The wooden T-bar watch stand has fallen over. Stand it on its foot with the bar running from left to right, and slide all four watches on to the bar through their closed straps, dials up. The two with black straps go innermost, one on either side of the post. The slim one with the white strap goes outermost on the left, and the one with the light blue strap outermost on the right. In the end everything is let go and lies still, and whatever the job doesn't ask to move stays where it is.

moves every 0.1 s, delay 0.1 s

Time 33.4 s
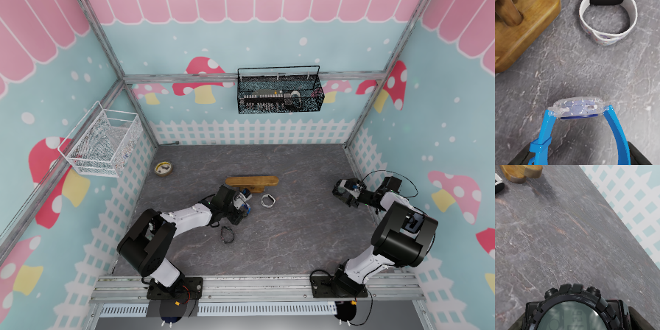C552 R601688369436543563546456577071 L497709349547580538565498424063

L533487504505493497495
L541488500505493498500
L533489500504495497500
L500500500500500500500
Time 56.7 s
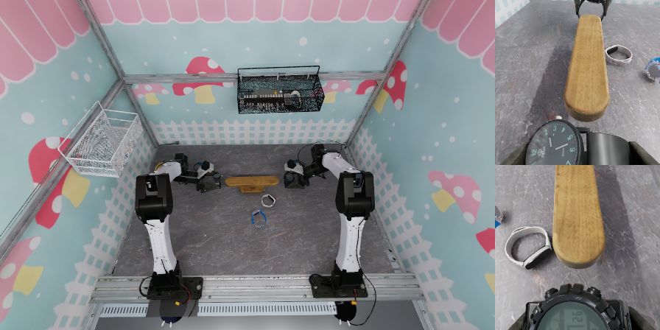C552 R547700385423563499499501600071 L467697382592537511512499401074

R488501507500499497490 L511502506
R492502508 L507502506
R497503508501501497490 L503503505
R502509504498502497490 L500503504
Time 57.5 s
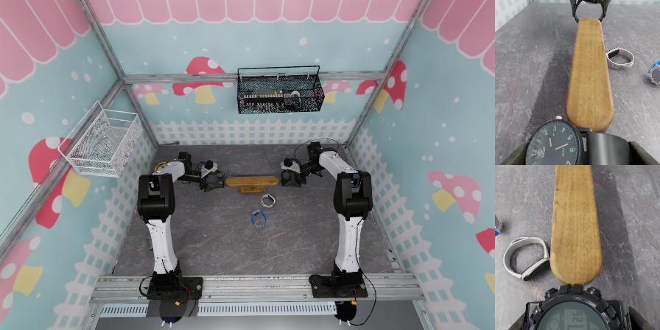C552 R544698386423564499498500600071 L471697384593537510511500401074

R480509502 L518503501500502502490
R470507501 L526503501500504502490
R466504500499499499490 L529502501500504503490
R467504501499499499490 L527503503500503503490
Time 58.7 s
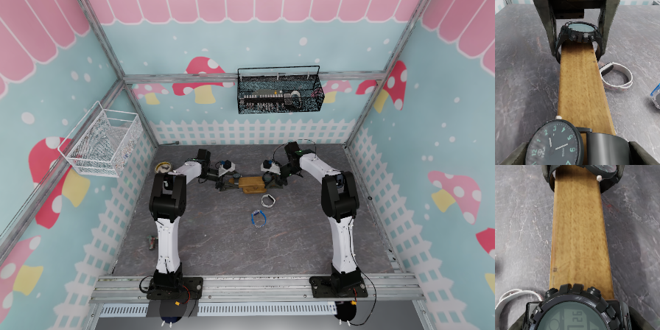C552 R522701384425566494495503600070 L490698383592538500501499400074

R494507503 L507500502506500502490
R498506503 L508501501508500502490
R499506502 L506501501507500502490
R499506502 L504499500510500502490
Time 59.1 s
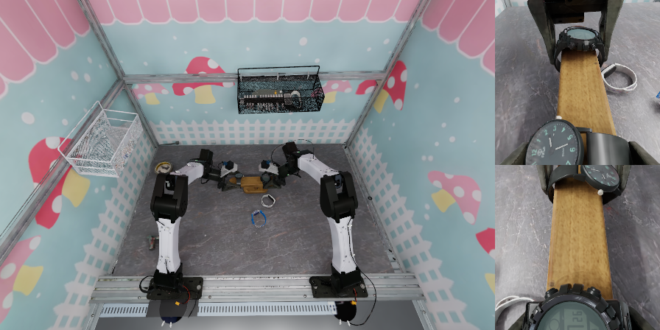C552 R520701384426567495495503600071 L493699383592538501500502400074

R499506502 L501496501513499502490
R500505501 L500496500515499503490
R500504500 L500496499516498503490
L500495501513498504490
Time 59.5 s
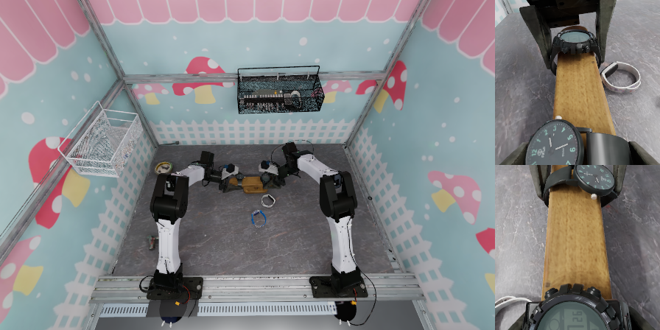C552 R520702384426567495496502600071 L494699383593537503499511401074

L500495501509498504490
L500495503507498504490
L499495503506498504490
L498495503505498504490
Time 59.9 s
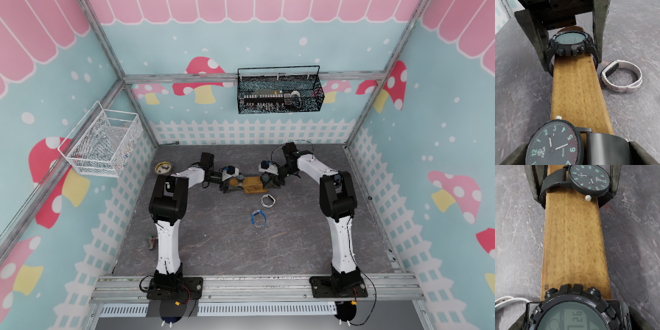C552 R520702385426567495496502600071 L494700382593537505499516401074

L498495502505498504490
L498495502505499503490
L498495502504499502490
L499495502
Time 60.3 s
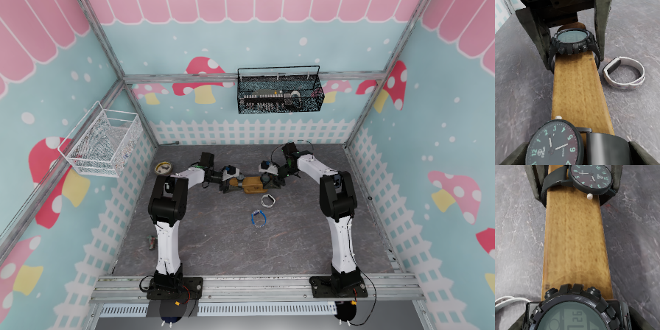C552 R520703384426567495496502600071 L494699383591540507500518402074

L499496501
L500496500
L500497500
L500497499
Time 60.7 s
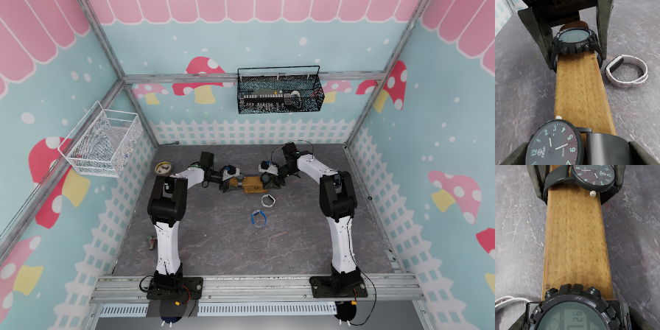C552 R520703384426567495496502600071 L494699383591541508500520402074

L500498499
L501498499
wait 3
L500499499493499498490
L500499499487498498490
L500498499482497498490
L501498500478497498490
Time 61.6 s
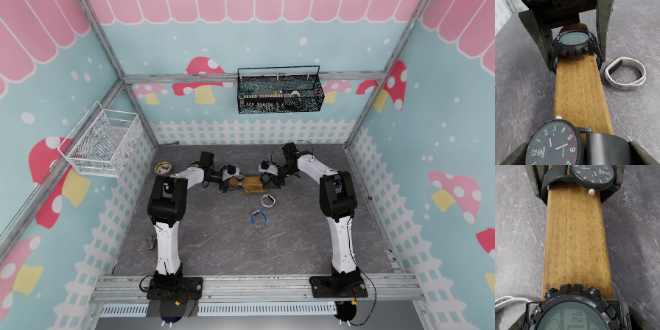C552 R520703384426567495496502600071 L494698383591541508501517401074

L502501500482498498490
L501506499486499498490
L501511497489499498490
L501511498491500498490
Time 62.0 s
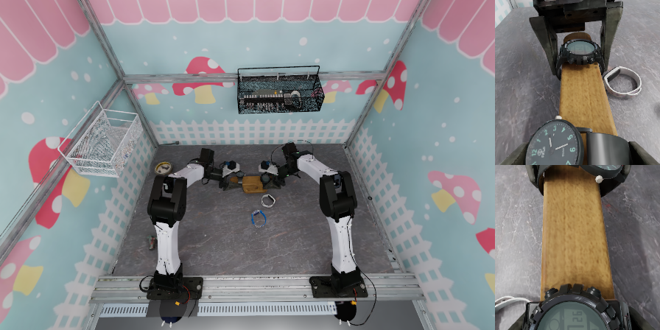C552 R520703384426567495496502600071 L494695383591541506503507400074

L505511500492500498490
L509511500493501499490
L511509501494501499490
L511505502498501499490
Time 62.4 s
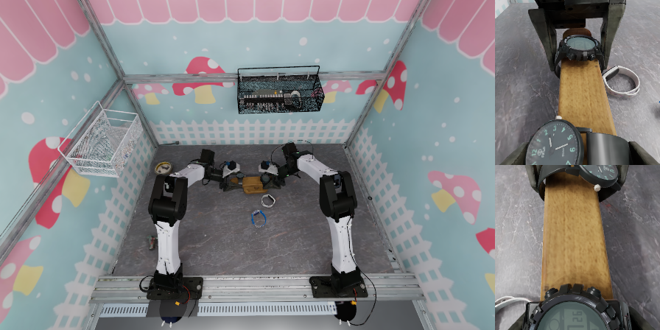C552 R520703384426567495495502600070 L494697383591541505504503400074

L513503502500502499490
L511503502
L509504502504501500490
L507505502507501500490
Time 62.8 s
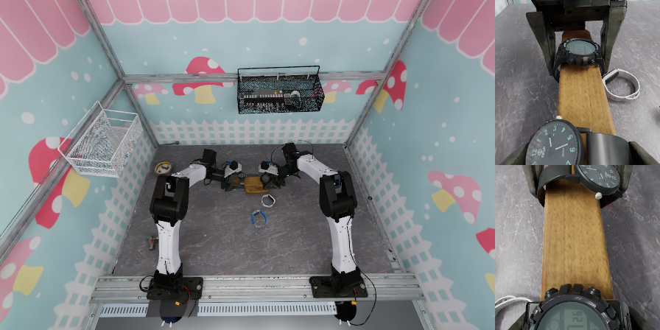C552 R520703384426567495495503600071 L497697383591541504503502400074

L506506501509501500490
L505505500511500501490
L505502500513500501490
L504498501515499502490
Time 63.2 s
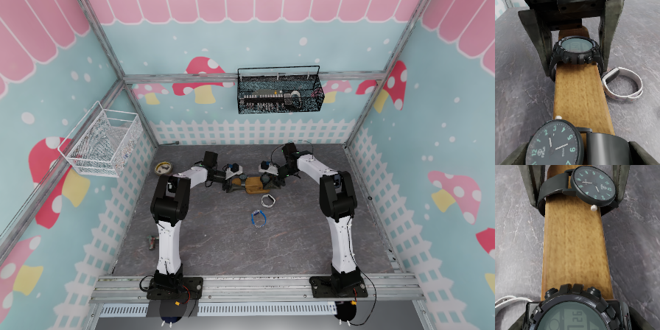C552 R520703384426567495495503600070 L498699382592540505502508400074

L503496503513499502490
L502497505510499502490
L501497506508499502490
L500498505506499503490
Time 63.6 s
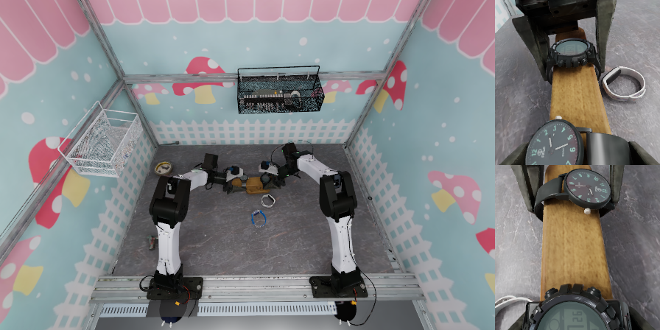C552 R520703384426567495495503600070 L499699382592539507501515401074

L500498504505499503490
L500499503504499503490
L500498503503499502490
L500498502502499501490
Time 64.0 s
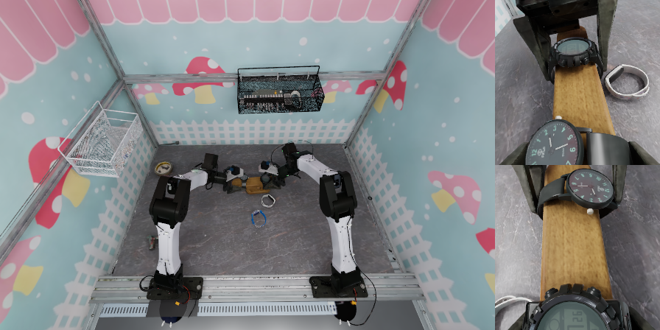C552 R520703384426567495495503600070 L499699382591540509501518402074

L500498501
hold
hold
hold
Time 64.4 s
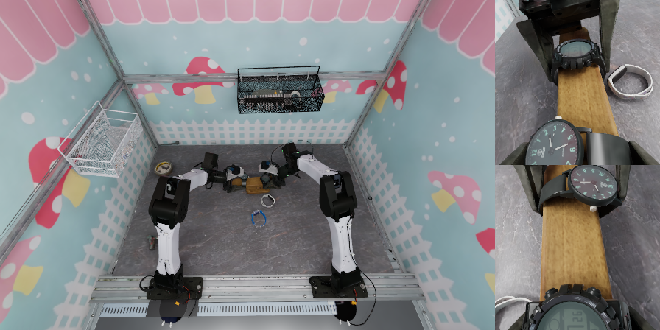C552 R520703384426567495495503600070 L499698383591540510502520402074

hold
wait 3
R500499500500501500490 L500501501500502500490
R500499501500503500490 L500501503500503500490
R500499501500504500490 L500501504500505500490
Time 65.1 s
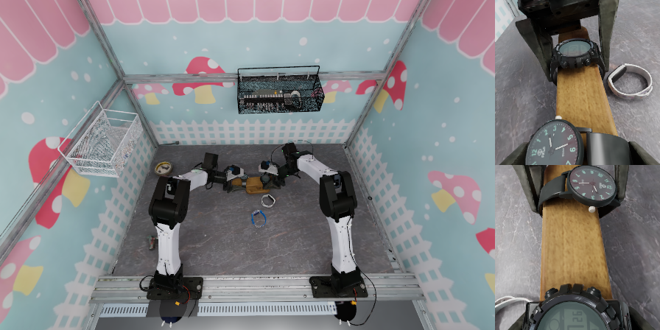C552 R520703384426567495496502600070 L499698383591540510502520402074

R500498501500505500490 L501501505499506500490
R500498500500506499490 L500505505498507499490
R501499500499507499490 L501507504498507499490
R501499499499505498490 L501507501498506498490
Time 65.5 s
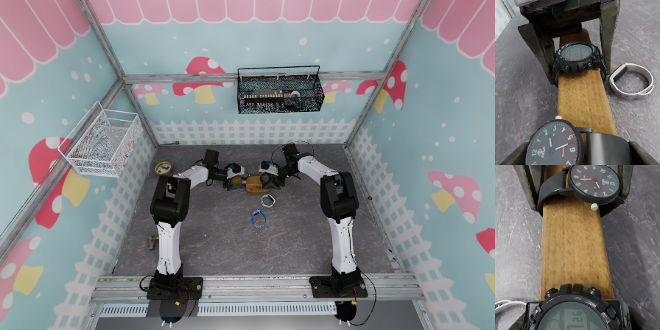C552 R520703385425566499499502600070 L499697384590542507498522402074

R501499499499504498490 L501506499498505497490
R501499499499503498490 L501505498497504497490
R501499498499502498490 L501505498497503496490
R502499499499502498490 L501506496496503496490
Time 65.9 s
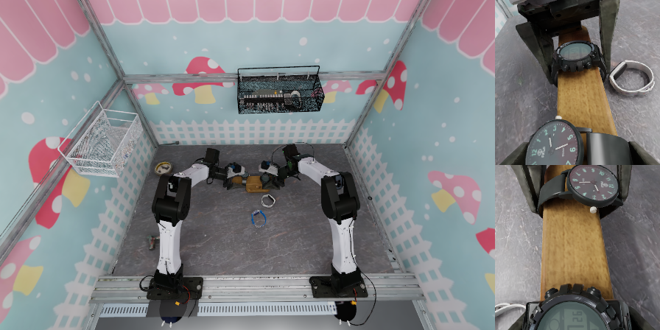C552 R520703385425566500502502600070 L499697385590543506495523403074

R501499499 L501506495496503496490
R502499498 L501506495497503497490
R502499499 L501505495497502497490
R501499499 L501505496497502497490
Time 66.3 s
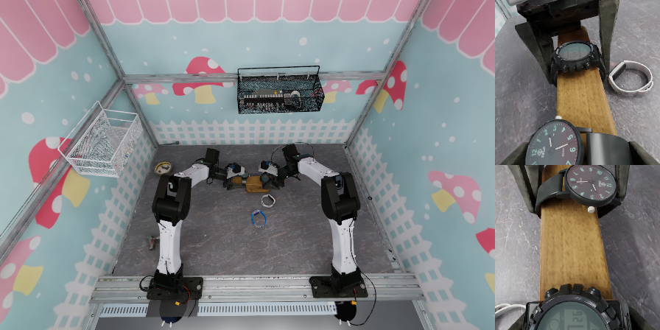C552 R520703385426567501503502600070 L499698384590543505495523403074

L501506496497502497490
L501505496497502497490
L501505496497502497490
L501505496497502498490
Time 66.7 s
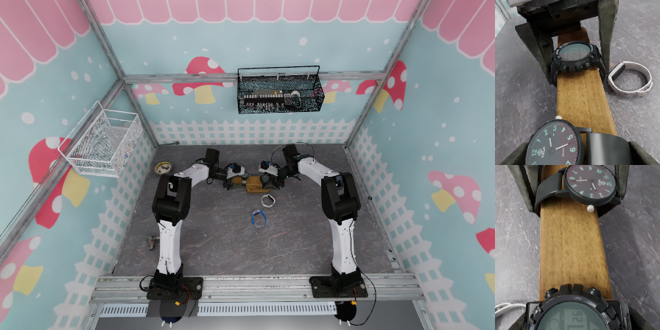C552 R520703385426567501504502600070 L499698384591542504494522403074

L500505497498501498490
L500504498
L499503499
L499503500
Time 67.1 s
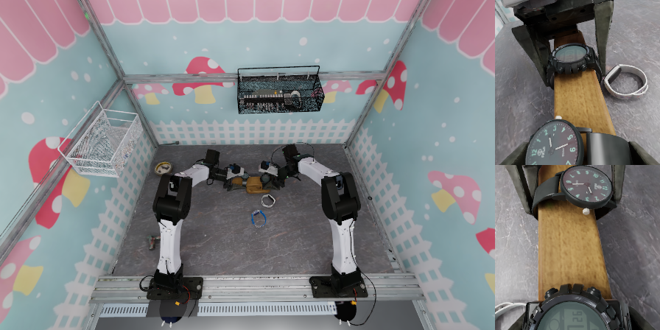C552 R520703384426567501504503600070 L500698383592540502493521403074

L499503501
L499503501
L499503501
L499502501
L499502501
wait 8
R500499501500500500520 L499501501500500501520
R500499500500500500520 L499501501500500501520
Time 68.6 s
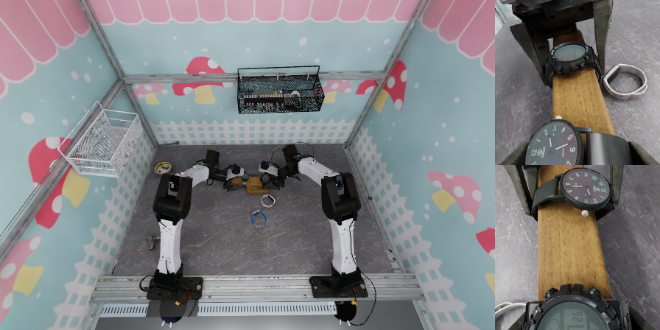C552 R520703384426567501504503600073 L500699383592540502493521402076

R500499500500500500514 L499500501500500501515
R500499500
hold
hold
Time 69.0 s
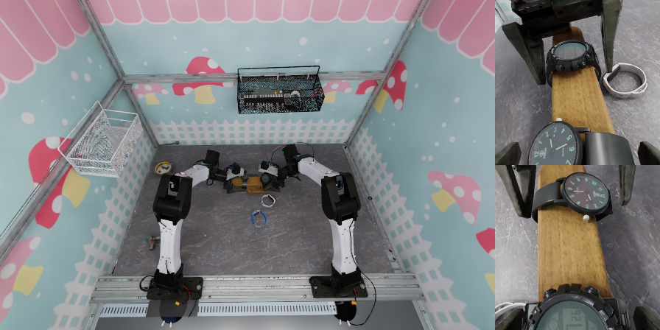C552 R520703384426567501504503600089 L499699383592540502493520402092

R511489500 L491494501
R522479499 L481489501
R520478499 L481490500
R523470496501502500500 L478487499
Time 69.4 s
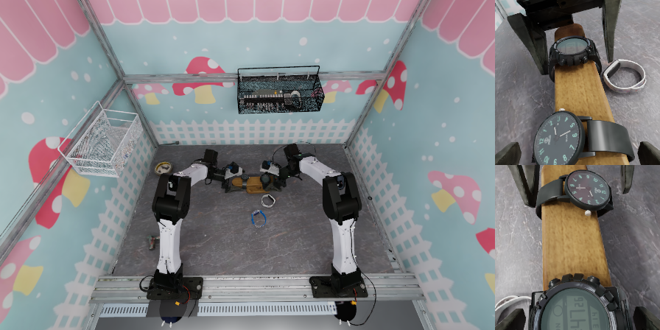C552 R523701384427568501504504600089 L496699384591541503494520402092

R522467490501504500500 L477483496500501498500
R519471488499504500500 L481482495
R519473481498509499500 L475479499501499497500
R520478477496513498500 L472477503501497497500
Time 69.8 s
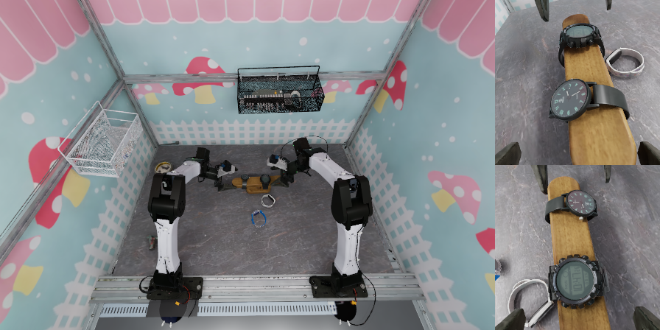C552 R530689383426567506508499600089 L488697386590543505496519402092

R519485476495515497500 L474475504502496496500
R516487480497518496500 L471471508502494496500
R515492482498520495500 L469469508502493496500
R513499484497519495500 L474467508503494496500
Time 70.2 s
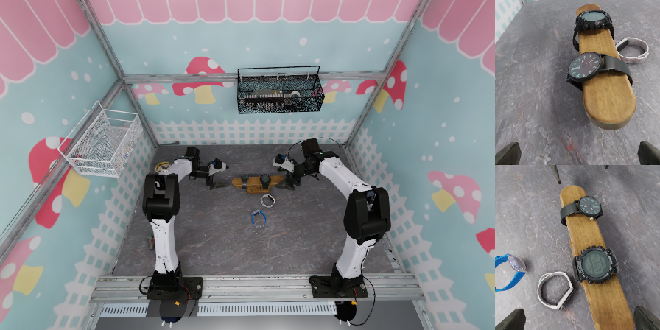C552 R535681374428568514520501598089 L477696389589543511504518402092

R510504484497522495500 L485469504504497496500
R506510481498524495500 L497472499504500496500
R502520477497527494500 L504473496504502496500
R500523481499529494500 L507474496504503496500
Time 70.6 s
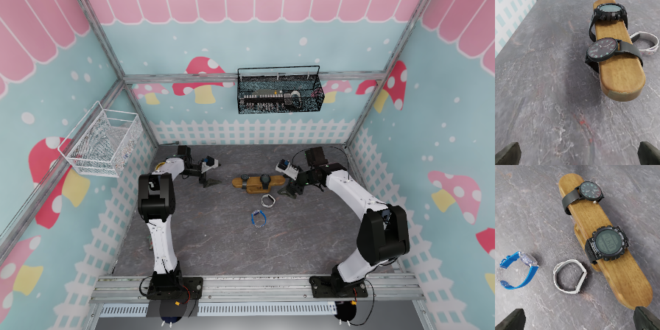C552 R537680365435572524538503593089 L469695391588544517510517402092

R498528491500530494500 L507474496505503496500
R498530499501529495500 L507475496505502496500
R499527506502526496500 L506479496504502497500
R500522511503523497500 L505485497503502498500
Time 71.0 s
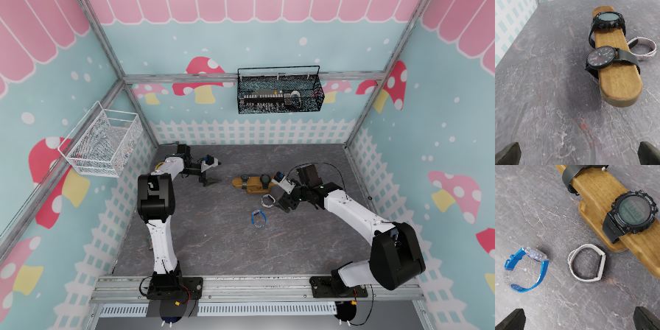C552 R535689355447577534556502583089 L470691391589542517509519402092

R500516513504519498500 L503495498
R500513513505516499500 L501503499
R500512511504514499500 L499504500
R500513509503512498500 L499504501
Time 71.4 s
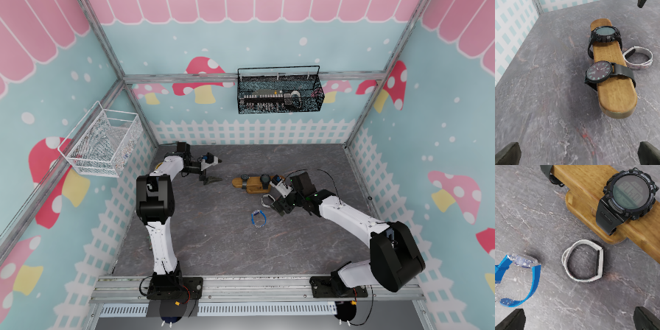C552 R534693356454578542568500574089 L471687390590540516508521403092

R500513509503511498500 L499504501
R500515508502510498500 L499503501
R501518506501510498500 L499503501
R501517506501508498500 L499503501
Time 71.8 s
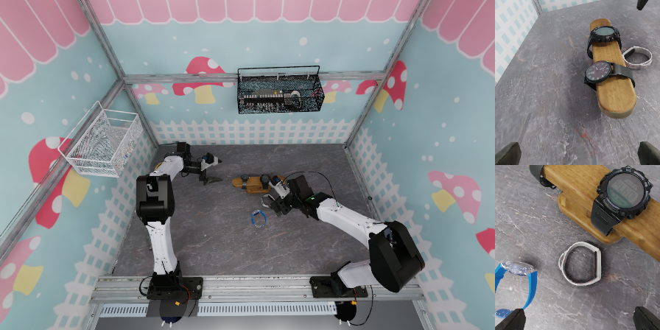C552 R533695356458578547573498569089 L471687390590540516508521403092

R502515506501506498500 L499504501
R502512507501505498500 L499504501
R502510506501504499500 L499504501
R502511505501504498500 L499504501
